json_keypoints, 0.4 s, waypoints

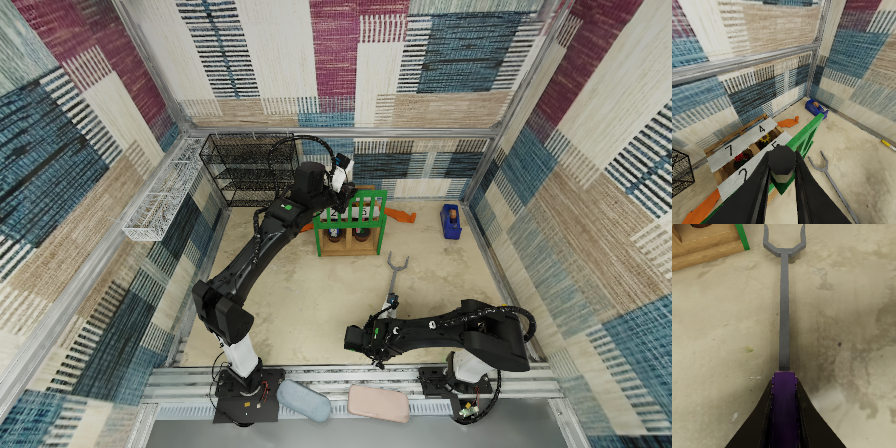R 168 -112 41, 66 -21 -73, -34 -94 -4, 21. L 433 -4 381, 67 -66 -35, -70 -72 1, 22. Camera -124 30 897, 64 1 -77, -1 -100 -2
{"right": {"points": [89.3, -87.0, 128.4, 175.1, -92.6, 42.2, 161.0, -131.0, 40.4]}, "left": {"points": [353.3, 74.2, 423.2, 418.7, -19.4, 381.0, 448.1, 10.7, 380.6]}}

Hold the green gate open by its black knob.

{"right": {"points": [95.0, -94.8, 108.2, 176.6, -116.5, 22.3, 169.1, -135.0, 22.2]}, "left": {"points": [352.2, 74.0, 422.4, 426.5, -11.6, 381.6, 440.3, 2.8, 381.5]}}
